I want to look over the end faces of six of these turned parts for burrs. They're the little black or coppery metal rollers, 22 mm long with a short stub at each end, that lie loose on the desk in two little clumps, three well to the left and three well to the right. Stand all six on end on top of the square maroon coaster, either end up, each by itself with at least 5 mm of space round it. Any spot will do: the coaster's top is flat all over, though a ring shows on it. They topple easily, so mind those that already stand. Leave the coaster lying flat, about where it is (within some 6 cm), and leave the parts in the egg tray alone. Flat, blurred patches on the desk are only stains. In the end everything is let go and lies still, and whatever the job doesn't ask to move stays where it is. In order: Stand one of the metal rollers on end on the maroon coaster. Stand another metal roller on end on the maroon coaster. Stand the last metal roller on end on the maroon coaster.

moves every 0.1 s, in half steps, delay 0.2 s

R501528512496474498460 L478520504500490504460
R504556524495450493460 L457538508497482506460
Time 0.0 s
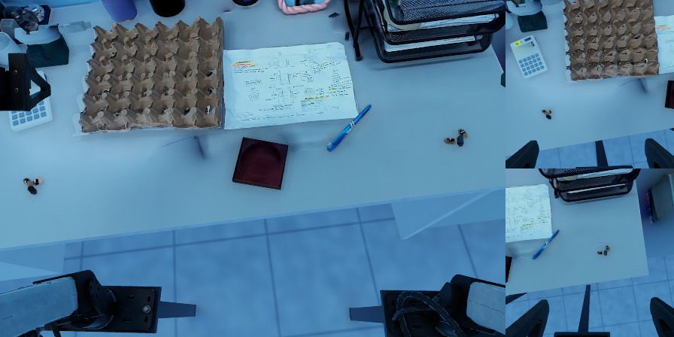C568 R594598322498587548600499506094 L415599320502588548600497502094

R512594527477422490460 L428576502484460503460
R515614531465404485471 L410594496474440500471
R521620534458398478481 L404612494461430493481
R522620524454398474495 L406624494451428486495
R526614520455402466500 L410628492446428477500
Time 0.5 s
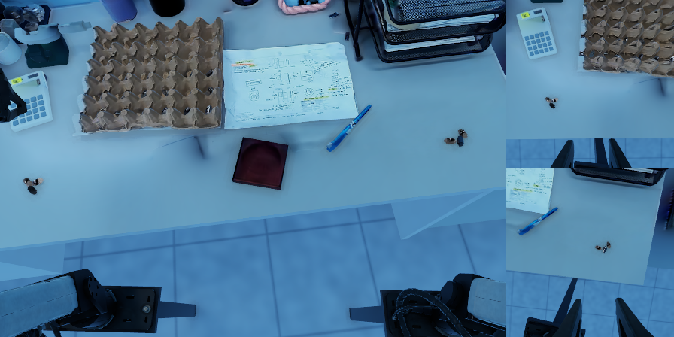C568 R597612327490594532593497538030 L405612319494593537598498522029

R530610519456404458500 L419628485444428473500
R526606526460406448500 L428624480445430465500
R525604534467406443500 L433614480447430461500
R519606534473412437500 L437604480454436458500
R517608536478416436500 L448602479458440454500
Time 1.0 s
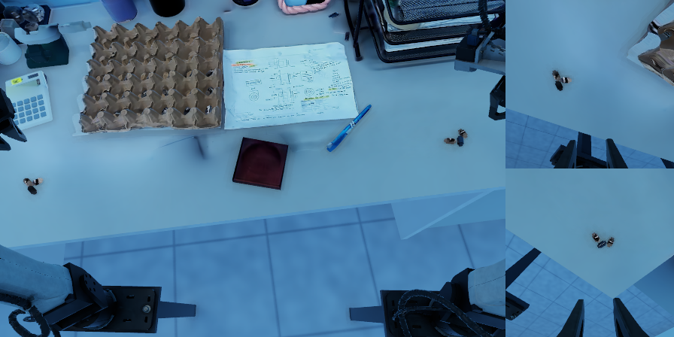C568 R599637335503600501556498583027 L385642318502600499578499563027

R504606526484438450500 L466586479473462466500
R494602524489460469500 L477570482484480477500
R491578507491480483500 L498538482491492485500
R488560495489490493500 L505526486495496488500
R491534489490494497500 L513518487495498488500
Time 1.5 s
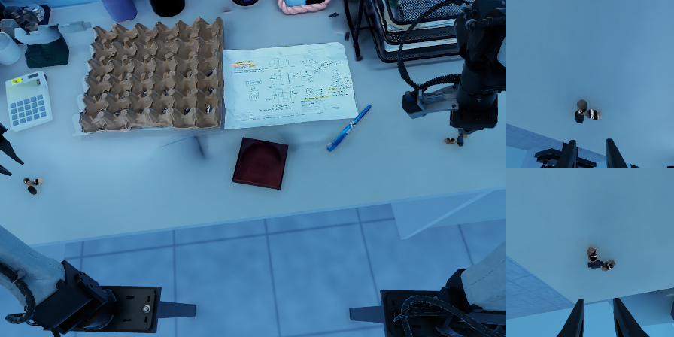C568 R596658339531595496516499599027 L371663315521596482556503582027

R493520489490496497500 L518516483493498485500
R495514486490496497500 L520512484493498485500
R495514484490498497500 L521512484493498485500
R496514482490498497500 L521510484493498485500
R496514482488498497500 L521510484493498485500
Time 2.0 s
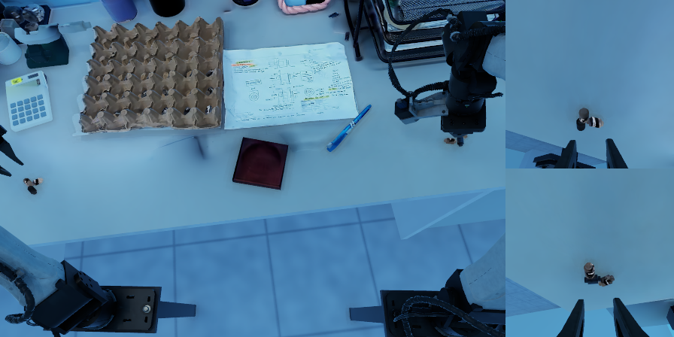C568 R595662341532595497514498599027 L370664315520596483556503583027

R497512484490498499500 L519508486493500487500
R499508486492498499500 L517502487495500490500
R501502488494500499500 L515498489495500492500
R501498490 L511494491497500494500
R501498492 L509496491
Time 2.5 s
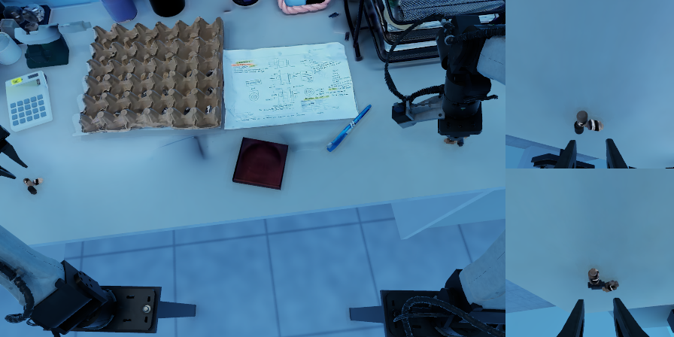C568 R595664339533594495513501599027 L371666315524595482555502583027

R501498492 L505496494
R501498494 L502498496
R500498496
hold
hold
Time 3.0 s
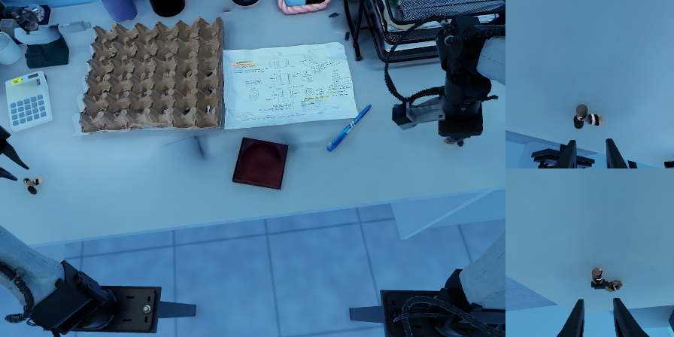C568 R595664338533594493513502599027 L373666313527594481555502583027

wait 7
R503504506 L494504499
R505510508504502500500 L490506499
R505518510 L486516499502502502500
R505524512 L484526499
R505530514506500501500 L486534499
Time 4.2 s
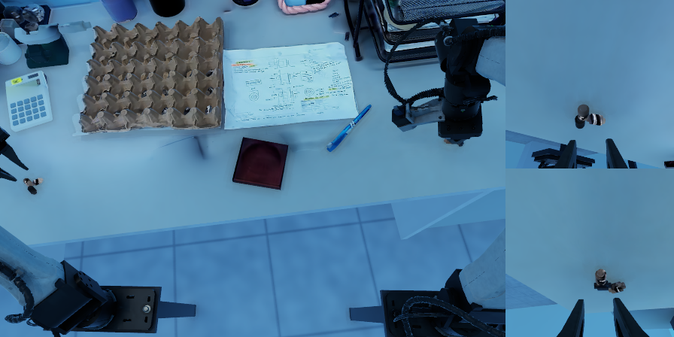C568 R595665338533594492513504599027 L372666313527594481555501583027

R503532512508500501500 L484538505
R503528510506500501500 L481532508503500506500
R503526506 L483530511503500508500
R503526506 L483528511503500508500
R503522506 L485524511503500506500
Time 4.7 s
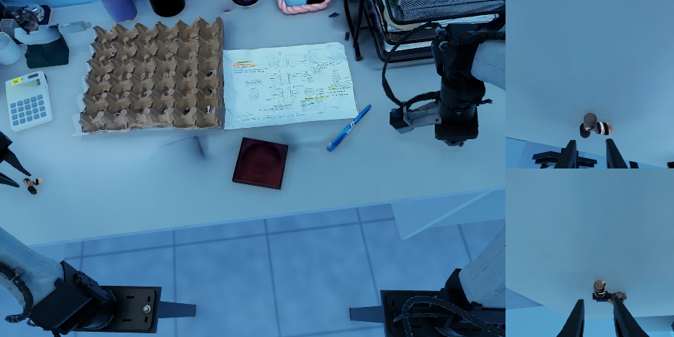C568 R595668338533594492513504599027 L372669311529594479555501583027

R502522504 L485524513503500506500
R504522504 L485526511503500506500
R502522502 L485526509503500506500
R504522502 L487524509501500506500
R504518502 L487522511503500506500
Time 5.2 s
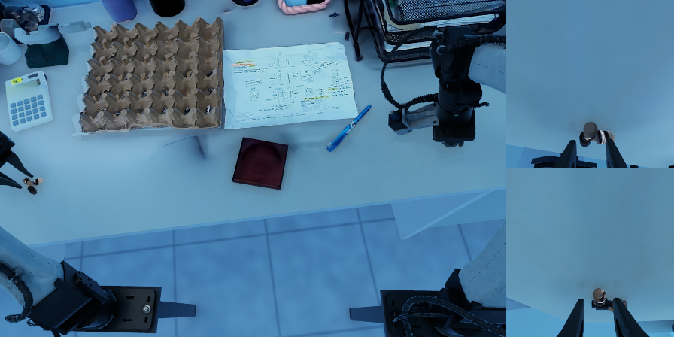C568 R595670338533594492513504599027 L372671311529594480555501583027

R504516504 L487520511503500506500
R502514504 L487518509503500506500
R502514502 L487514511503500506500
R502514502 L487514511501500506500
R504514502 L485512511503500506500
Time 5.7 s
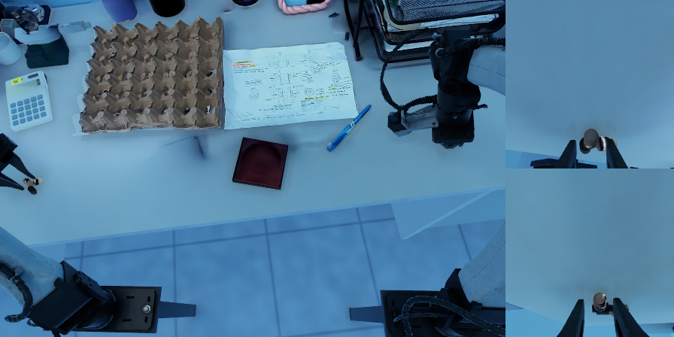C568 R595671338533594492513504599027 L372673311529594480555501583027

R504510504 L485512511503500506500
R501504506 L487510511501500506500
R502504504 L489506507
R502504504 L492504505
R502504504 L493502505
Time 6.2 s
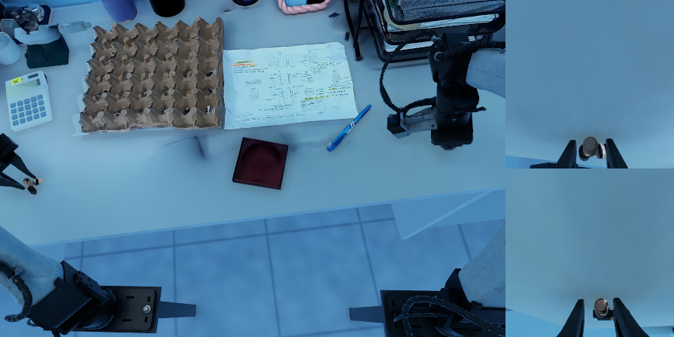C568 R595673338533594493513503599027 L372674312528594480555501583027

R502504502 L493502505
R502502500500502500481 L493502505502500504481
R502502500500502500481 L493502505502500504481
R502502500500502500491 L496502504500500502491
L496500502
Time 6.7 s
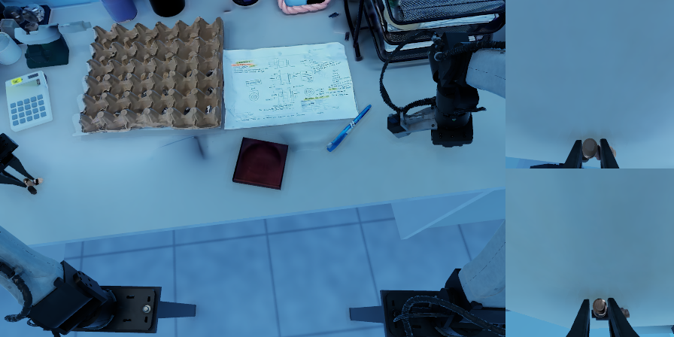C568 R595673339534594494513502599014 L371674312528594481555501583014

L496502502
hold
L496502500500502502504
R500502500498500502504 L496500502
hold
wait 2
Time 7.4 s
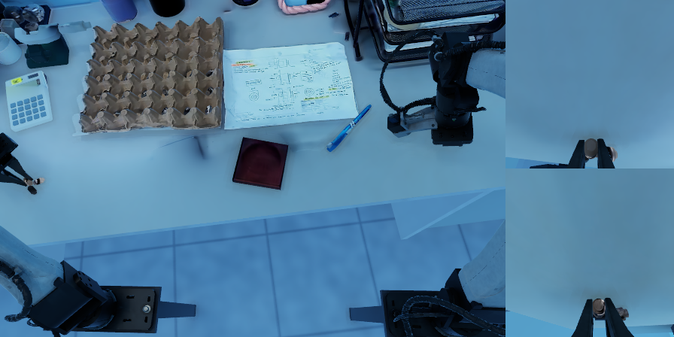C568 R595673339534594494513502599012 L371674312527594481555501584012

hold
hold
hold
hold
hold
hold
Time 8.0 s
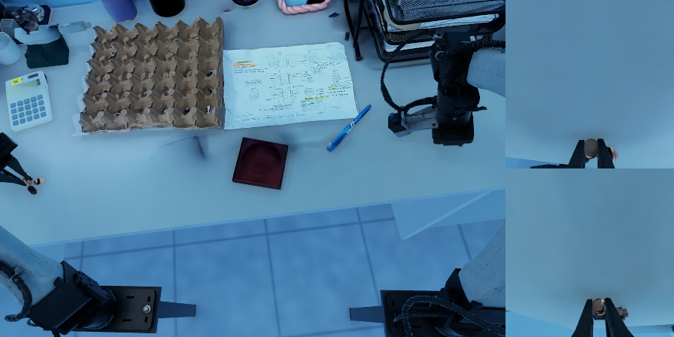C568 R595673339534594493513502599012 L371674312527594481555501584011

R495488492496498500500 L504484496
R491474485494498501500 L510466495496502498500
R479448482493500509500 L514434499503510506500
R470422477492502519500 L520402506511516513500
R429400480502508548500 L559392519530536529500
R393388479511516575500 L591386534550554545500
R363388478522520588500 L632402532560566545500
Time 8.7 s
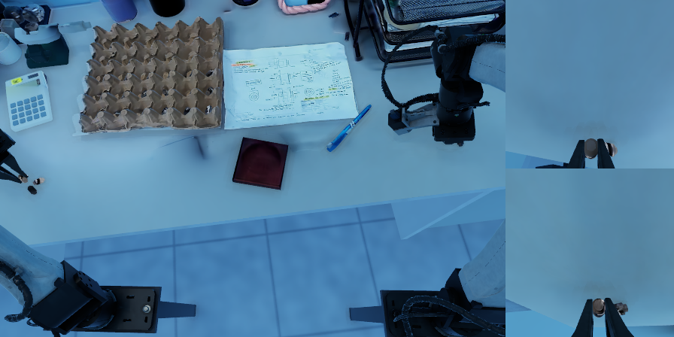C568 R593670339528596491514506599012 L369671314520596481559504581011

R345392484530524593500 L639424538566570544500
R334406487534524595500 L637446536569568536500
R329420483532522595500 L637456536570566530500
R328424491538522594500 L641456536574566523500
R323416503544522594500 L645450541579568517500
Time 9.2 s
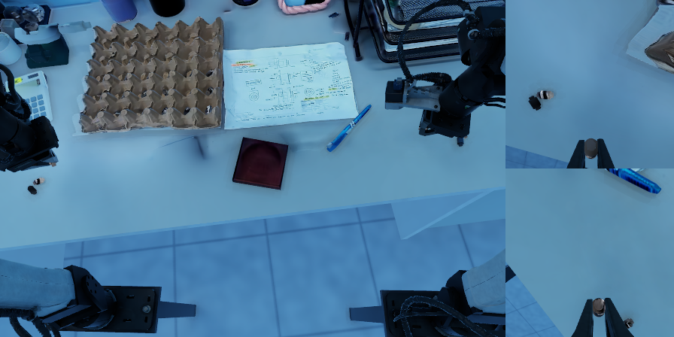C568 R573657337480598503526503597012 L397656317492599513587501549011

R331410507547520586500 L649448541582568509500
R342406514549518581500 L655444542582570503500
R360408518548516570500 L663440542585574495500
R372410517547516564500 L669434543585576487500
R382408518545514558500 L675426539586578477500
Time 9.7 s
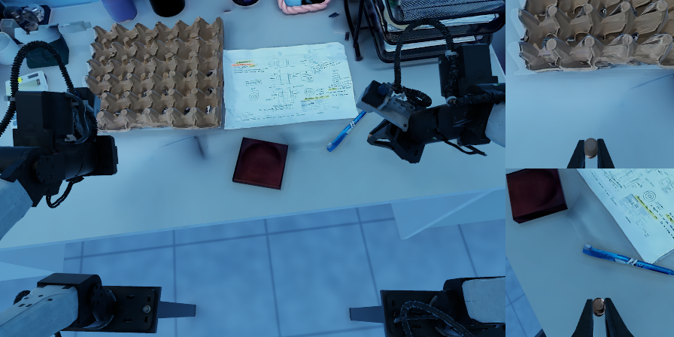C568 R547653331441577523540503592012 L429651321499584555600499503011

R390404518545514556500 L684418536587582469500
R394398519545514554500 L684414528582586463500
R398396519548516552500 L683412522576586460500
R400400521546518548500 L677422518564586459500
R400404521546518548500 L676428509558586459500
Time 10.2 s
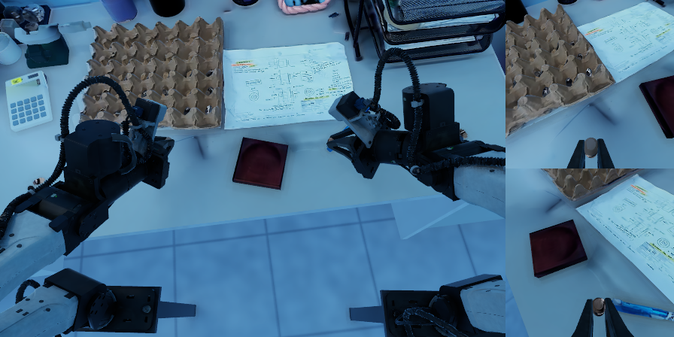C568 R528651329426556538547503588012 L460647325536557574590499457011

R404426522535516537500 L652444507543568466500
R410446516528512529500 L634452510533552473500
R426450516522506522500 L605442513526536478500
R436452515519502518500 L585438517522524482500
R454438518521502516500 L556440507520518484500
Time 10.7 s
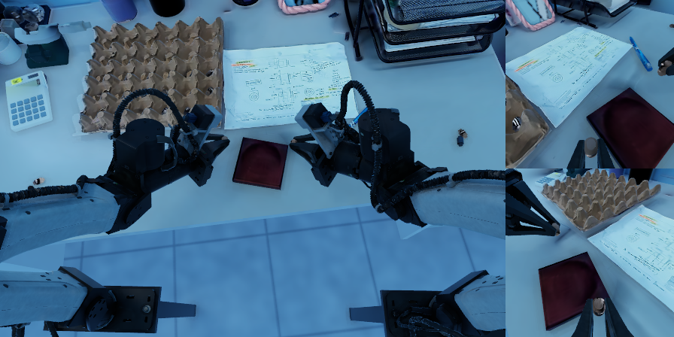C568 R511651329422543546552502586012 L486653327566543561570495428011

R462424519523500518500 L538446499517514485500
R470418517523500518500 L524450496515512487500
R473422514523500518500 L522450496513512487500
R473424514521500518500 L522450496513512487500
R473424512521500518500 L523450494513512487500
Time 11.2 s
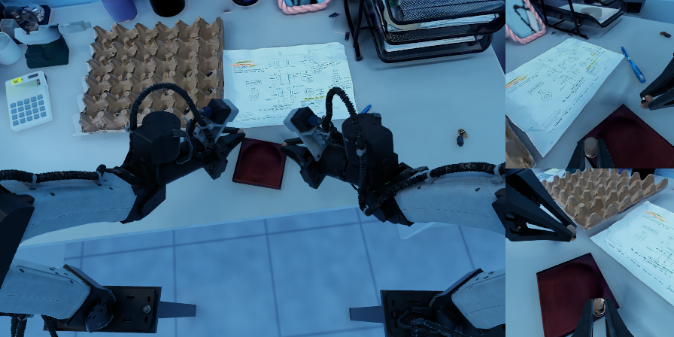C568 R508654329423544546552502585012 L492651329570540560566496425011

R475430510519498516500 L521454494513512487500
R483442509517498514500 L517460493511510491500
R492456505513500509500 L510468495507506493500
R496476502508500505500 L506478497504504496500
R498492500 L502488498
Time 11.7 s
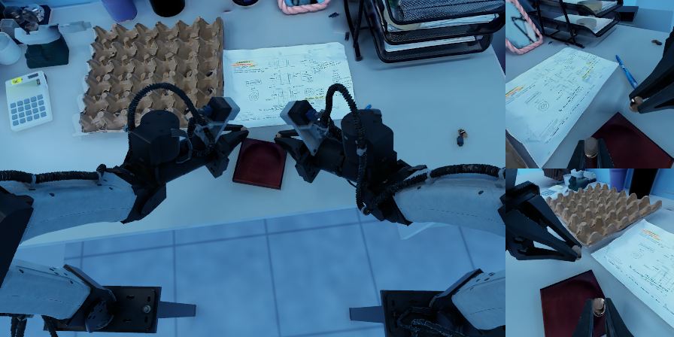C568 R505647331420536549552499585012 L494647329573535558563496423011

hold
R502504498 L498504500
R502504498 L498506500
R502504498 L498506500
R502504498 L498506500
R502504498 L498506500
R502504498 L498504500
R502504500 L498506500
R500506498 L498506500
R502506498 L498504500
R502510504502500502500 L498510504502498498500
R503516508504502504500 L497514508506496497500
R503532510506502505500 L497530510506496497500
R503554508 L497552506504496496500
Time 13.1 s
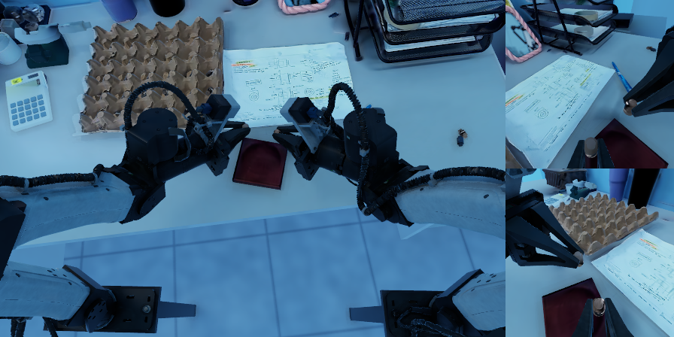C568 R504643331419532550552497586012 L495644328575531558562497422011

R506574501 L494568501
R508574497 L492572495
R508566497498502500500 L490562495500496500500
R508558499 L490554495
R510550497498502500500 L490546495500496500500
